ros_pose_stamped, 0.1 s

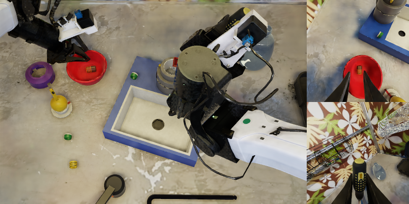R 384 -142 286, 87 -50 1, -44 -78 -45, 27. L 481 176 82, 13 -64 -76, -98 -17 -2, 29. Camera 4 0 696, 48 0 -88, 0 -100 0
right_pose: {position: {x: 0.3841, y: -0.1417, z: 0.2855}, orientation: {x: 0.619, y: -0.334, z: 0.711, w: 0.019}}
right_gripper: {position: 0.0274}
left_pose: {position: {x: 0.4808, y: 0.1760, z: 0.0817}, orientation: {x: 0.718, y: -0.605, z: 0.269, w: 0.216}}
left_gripper: {position: 0.0288}

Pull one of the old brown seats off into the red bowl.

right_pose: {position: {x: 0.3841, y: -0.1416, z: 0.2858}, orientation: {x: 0.618, y: -0.334, z: 0.711, w: 0.019}}
right_gripper: {position: 0.0000}
left_pose: {position: {x: 0.4748, y: 0.1760, z: 0.1181}, orientation: {x: 0.719, y: -0.604, z: 0.264, w: 0.219}}
left_gripper: {position: 0.0294}
